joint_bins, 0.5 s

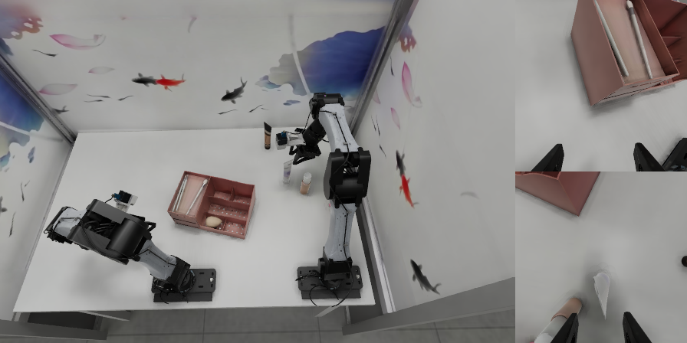R joints 2 119 111 -88 -27 -100, 370 -136 156, -12 45 -88, 98 20 -3, 40. L joints 69 96 57 -85 40 104, 161 347 113, 46 -61 -64, -50 -78 38, 60. Camera -191 -20 990, 52 1 -85, -2 -100 -2

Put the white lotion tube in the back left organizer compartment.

131 116 93 160 126 149 106 128 128 128 128 128 128 162
